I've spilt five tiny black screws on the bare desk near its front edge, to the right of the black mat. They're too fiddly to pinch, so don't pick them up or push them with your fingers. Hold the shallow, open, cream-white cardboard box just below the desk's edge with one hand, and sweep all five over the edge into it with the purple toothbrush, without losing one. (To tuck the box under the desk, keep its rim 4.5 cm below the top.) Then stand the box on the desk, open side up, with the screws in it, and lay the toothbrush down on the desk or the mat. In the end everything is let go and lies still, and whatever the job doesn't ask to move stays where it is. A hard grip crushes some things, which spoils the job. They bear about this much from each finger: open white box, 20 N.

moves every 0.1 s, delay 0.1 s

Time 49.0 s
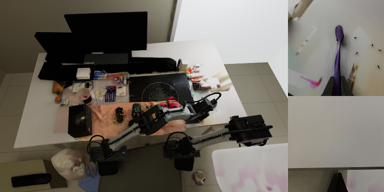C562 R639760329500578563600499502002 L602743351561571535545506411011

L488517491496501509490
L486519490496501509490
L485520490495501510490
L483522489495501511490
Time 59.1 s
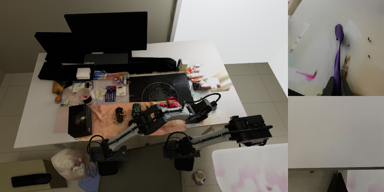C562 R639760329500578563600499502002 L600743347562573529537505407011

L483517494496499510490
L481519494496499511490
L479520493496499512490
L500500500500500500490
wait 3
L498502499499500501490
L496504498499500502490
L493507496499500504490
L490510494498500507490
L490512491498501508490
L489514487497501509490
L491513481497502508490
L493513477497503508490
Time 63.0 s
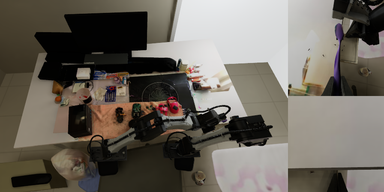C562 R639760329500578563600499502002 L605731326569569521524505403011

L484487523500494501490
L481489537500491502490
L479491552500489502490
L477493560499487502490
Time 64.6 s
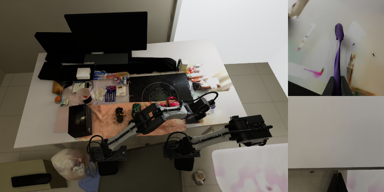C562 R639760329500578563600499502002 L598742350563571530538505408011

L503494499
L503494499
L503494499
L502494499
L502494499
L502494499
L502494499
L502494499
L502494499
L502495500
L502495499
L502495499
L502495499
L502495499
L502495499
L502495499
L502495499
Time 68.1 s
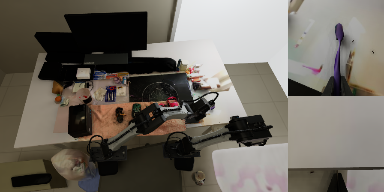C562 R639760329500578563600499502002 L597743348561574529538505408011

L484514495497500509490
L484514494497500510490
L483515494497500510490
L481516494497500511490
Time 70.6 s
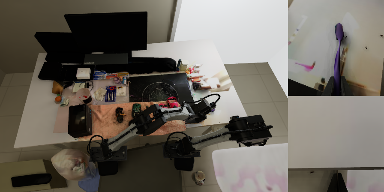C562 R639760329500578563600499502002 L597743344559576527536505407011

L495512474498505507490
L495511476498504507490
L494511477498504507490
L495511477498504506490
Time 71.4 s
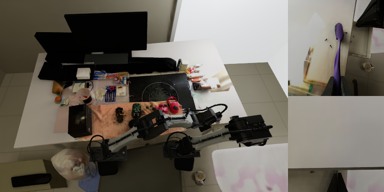C562 R639760329500578563600499502002 L602743329561576521527505404011

L495508485499504505490
L495507487499504504490
L497505488500503503490
L499504488500504502490
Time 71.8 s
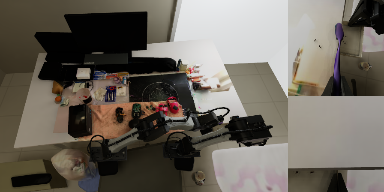C562 R639760329500578563600499502002 L603743325562576519524505403011

L502499492500503499490
L505495496501502497490
L501485499501501496490
L496476499501501496490
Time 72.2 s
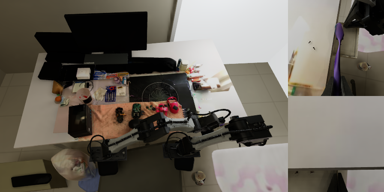C562 R639760329500578563600499502002 L605743323563575519523505403011

L489466498501501496490
L483454498502500496490
L485449499502500495490
L488453499502500495490
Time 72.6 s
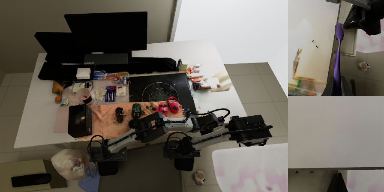C562 R639760329500578563600499502002 L602737322565574519523505403011

R500502500 L488471504501499498490
R500505500 L486490508
R499507500 L482501521499496504490
R497510499 L479503533499494505490
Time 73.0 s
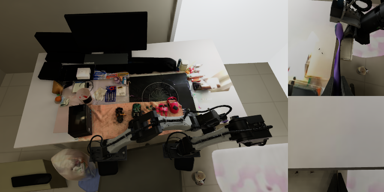C562 R639760329500578563600499502002 L602728322568570520523505403011

R493510499 L479505540499492505490
R489510499 L477510545499491506490
R486508499 L482519534499494505490
R488505499 L488527522499496504490
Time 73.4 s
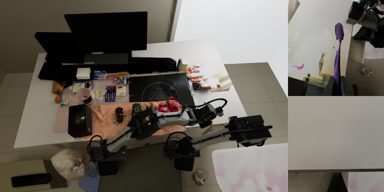C562 R637762328499578563600500502002 L599728333567570525530505405011

R490501499 L493535511499498504490
R493498500500500496500 L496542507499499503490
R495496500500500495500 L495544505499499504490
R495496500500500496500 L494540504499499504490
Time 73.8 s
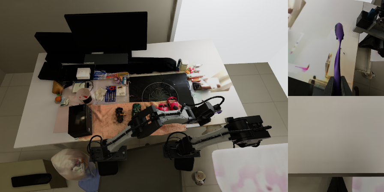C562 R631764328497578562600502502002 L599731337567570526532505405011

R495495500500500496500 L494529504499499504490
R496494500500500497500 L494521504499500503490
R499493500500500497500 L493518504499500503490
R502492501500500497500 L492519504499499503490
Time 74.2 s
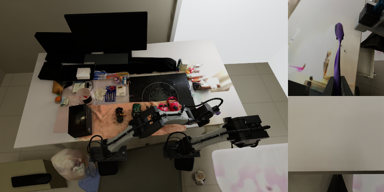C562 R629763327498578563600501502002 L599735337567570526532505405011

R502494501 L492519504499499504490
R501496501 L491520504499499504490
R500498501 L491521504499499505490
L491521503499499505490
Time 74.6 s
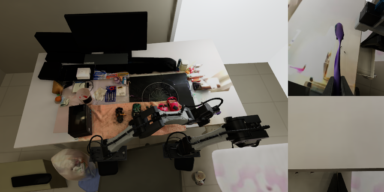C562 R629761328499578563600499502002 L600735337567569526532505405011

L491521503499499505490
L491521503499500505490
L491521504499499505490
L491521503499499505490
L491521503499500505490
L491521503499500505490
L491521503499499505490
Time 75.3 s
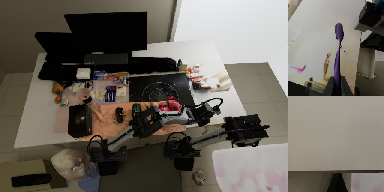C562 R629761328499578563600499502002 L600735337567569526532505405011

L491521503499499505490
L491521503499499505490
L491521503499499505490
L491521504499499505490
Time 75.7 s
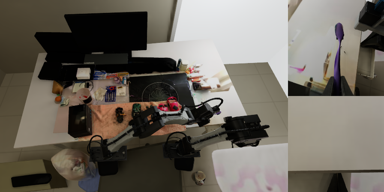C562 R629761328500578563600499502002 L600735337567569526532505405011

L491520503499500504490
L492516503499500504490
L493511503
L495508504
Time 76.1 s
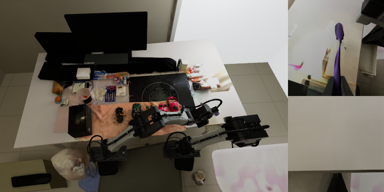C562 R629761328500578563600499502002 L599738337565571526532505405011

L495507504
L495507504
L495507504
L495507504
L495507504
L495507503
L496507502
L497506500
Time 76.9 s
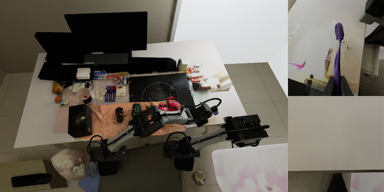C562 R629761328500578563600499502002 L598738338565571526533505406011

L498505499
L498504499
L498504499
L497504502500500501490
L496504505
L497503506500499501490
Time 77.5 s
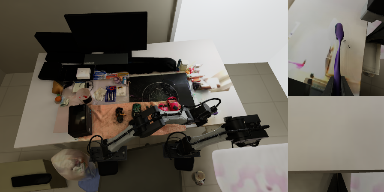C562 R629761328500578563600499502002 L597739338564572526533505406011

L497501507
L498500507501499500490
L498499505
L499499503
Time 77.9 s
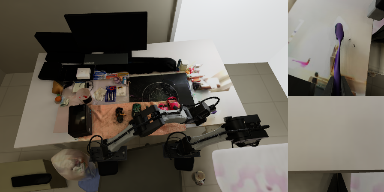C562 R629761328500578563600499502002 L596740341564572527535505406011

hold
L499500500500500501490
L497503499500500502490
L496504499499500503490
L494506498499500504490
L492508497498500505490
L490509497498500506490
L489510496498500507490
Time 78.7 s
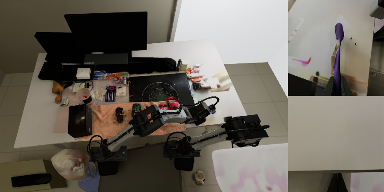C562 R629761328500578563600499502002 L595741341563573527535505406011

L489511497498500507490
L488511496498500507490
L488511496498500507490
L487511496498500508490
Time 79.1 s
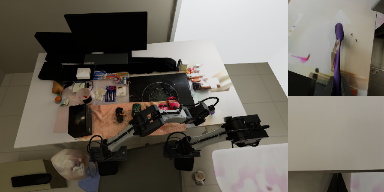C562 R629761328500578563600499502002 L594742340561575526535505406011

L487511496498500508490
L487510496498500508490
L487510496498500508490
L486511496497500508490
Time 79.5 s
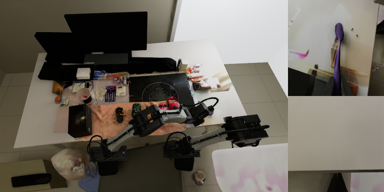C562 R629761328500578563600499502002 L593743340559577526535505406011

L484512495497500509490
L500500500500500500490
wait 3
L498502499500500501490
L496503498499500502490
L493506496499500504490
L490509494498501506490
L489511490498501507490
L489512487497502508490
L491512481497503508490
L493511476498504508490
L495511472498505507490
L497510467498506507490
L499510463498507507490
L499509464498507506490
L498508469498506506490
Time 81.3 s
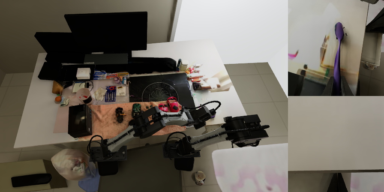C562 R629761328500578563600499502002 L594744334559577524531506405011

L498507473498506505490
L499506475499505504490
L500505475499506504490
L502503476499506502490
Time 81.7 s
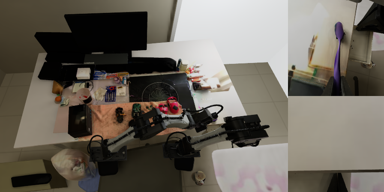C562 R629761328500578563600499502002 L596744329560577522528506404011

L503501478499506501490
L506496483500505498490
L508492487500504496490
L504481489500503495490
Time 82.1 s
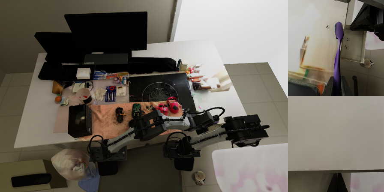C562 R629761328500578563600499502002 L597744326560577521526506404011

L500470488500503494490
L495458488500502494490
L490445487500502495490
L492440488501502494490
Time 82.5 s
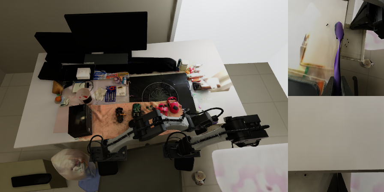C562 R629761328500578563600499502002 L594742326561576521526506404011

L494441489501502494490
L497454495500501495490
L498470500500500497490
L499481514499497499490
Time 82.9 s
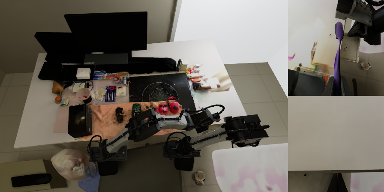C562 R629761328500578563600499502002 L594732325564573522526506404011

L502482527499495499490
L506486538500494499490
L510492544500493499490
L509510532499495501490
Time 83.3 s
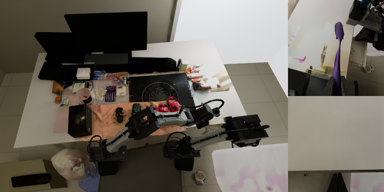C562 R629761328500578563600499502002 L596729337565571527533506406011

L508522518498497503490
L508524506
L510519501
L510507499
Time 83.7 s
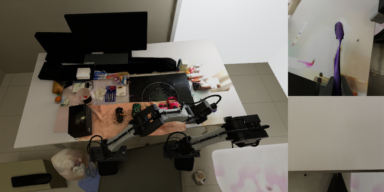C562 R629761328500578563600499502002 L596739342561575528535506407011

L512498499501501496490
L513489500501501495490
L513485500501501494490
L512486499501501495490
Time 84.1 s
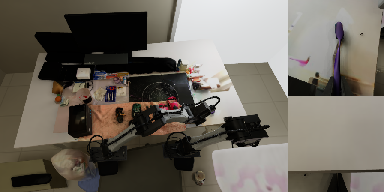C562 R629761328500578563600499502002 L596744342559576527535506407011

L512485499501501495490
L511486499501501495490
L511486499501501495490
L511486499501501495490
L511486499501501495490
L511486499501501495490
L510487499501501496490
L510488499501501496490
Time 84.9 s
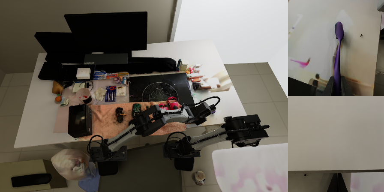C562 R629761328500578563600499502002 L596743342560575527535506407011

L509488499501501496490
L509489499500501497490
L508489499500501497490
L508490498500501497490
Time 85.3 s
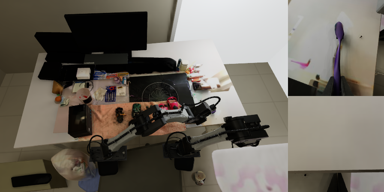C562 R629761328500578563600499502002 L597743342560575528535506407011

L507491498
L506492498
L507492498
L506492498
L506492498
L506492498
L506492498
L507492498
L506492498
L504494498
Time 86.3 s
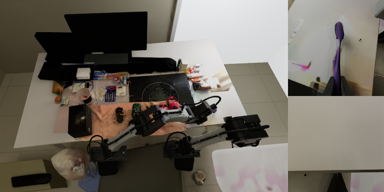C562 R629761328500578563600499502002 L598741342561574528535506407011

L502498497
L502498497
L501501496499501501490
L499503496499501503490
L499503497
L496507496498500505490
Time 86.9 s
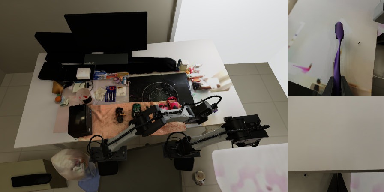C562 R629761328500578563600499502002 L599740343562573528535506407011

L493510495497500507490
L493511495497500507490
L491511495497500507490
L490511495498500507490
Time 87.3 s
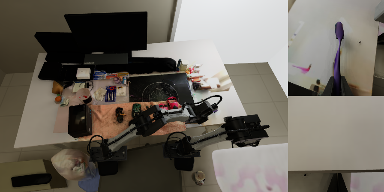C562 R629761328500578563600499502002 L598741343561575527535506407011

L489511495498500507490
L489511494497500507490
L488511495497500508490
L487512494497500508490
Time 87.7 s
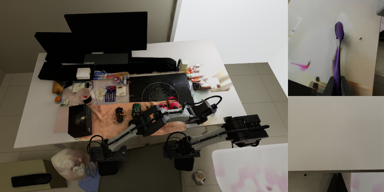C562 R629761328500578563600499502002 L597743342559577527535506406011

L488511494497500508490
L488511494497500508490
L487512494497500508490
L485514493497500509490
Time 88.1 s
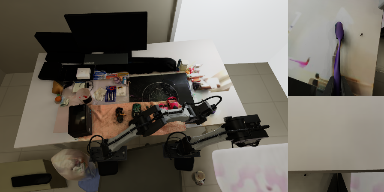C562 R629761328500578563600499502002 L596743342557578526535506406011

L484515493497500509490
L482516492497500510490
L480518492496500511490
L478519491496500512490
L476520491496500513490
L500500500500500500490
L500500500
hold
L499501498
L497503497499500502490
L496504496499500503490
L493507494498501505490
L489510493498501507490
L489511489498501508490
L488513485497502509490
L490512480497503508490
L493512475498504508490
L495511469498505508490
L497511464498506507490
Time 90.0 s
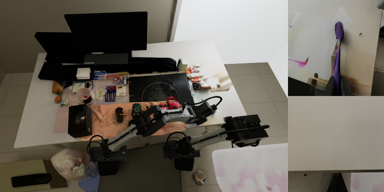C562 R629761328500578563600499502002 L597743339557579525533506406011

L497510465498506507490
L497510468498505506490
L496509473498505506490
L496508476499505505490
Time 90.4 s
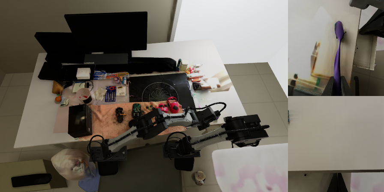C562 R629761328500578563600499502002 L599744332557579522528506404011

L497507477499505505490
L498506477499505504490
L499505479499505503490
L500504481499505502490
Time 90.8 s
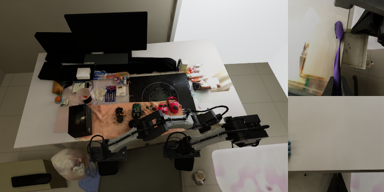C562 R629761328500578563600499502002 L600744327558579520525506403011

L503500486500504500490
L507496489500503497490
L504486491501502496490
L501477492501502495490
